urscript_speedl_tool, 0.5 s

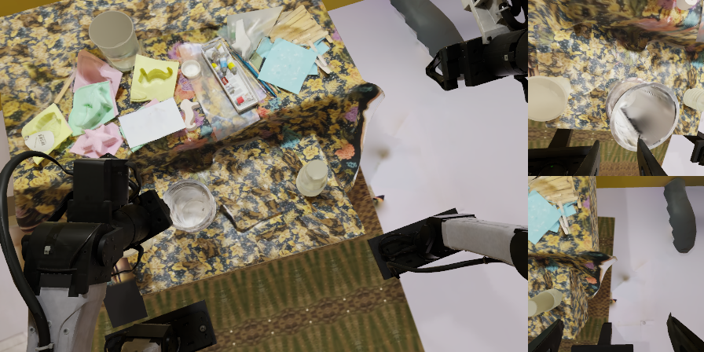R 323 524 336, -16 88 46, 95 1 32, 92. L -191 627 98, 10 95 31, 87 -23 44, 32. Camera 848, 0 97 26, 100 0 0

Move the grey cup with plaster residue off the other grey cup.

speedl(in_tool([0.000, 0.000, 0.000, 0.00, 0.00, 0.00]), a=5) # right
rq_move(0) # right
speedl(in_tool([-0.012, -0.001, 0.053, 0.01, 0.01, 0.01]), a=5) # left
rq_move(167) # left
